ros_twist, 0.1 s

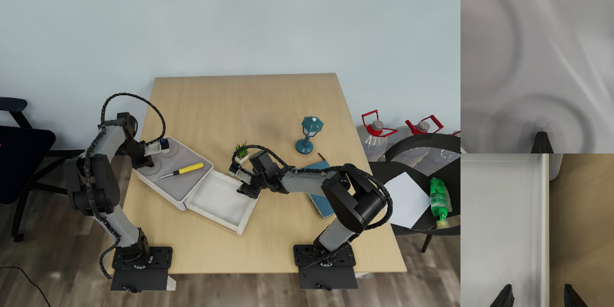R 251 -38 45, 25 57 -78, 91 -42 -2, 43. L 325 313 96, 7 -23 -97, -94 -35 1, 0. Camera -195 -15 930, 56 2 -83, -1 -100 -3

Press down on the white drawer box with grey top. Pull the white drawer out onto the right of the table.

right_twist: {linear: {x: 0.000, y: -0.009, z: -0.003}, angular: {x: -0.04, y: 0.02, z: -0.01}}
right_gripper: {position: 0.000}
left_twist: {linear: {x: 0.000, y: 0.001, z: 0.003}, angular: {x: 0.00, y: 0.00, z: 0.00}}
left_gripper: {position: 0.000}
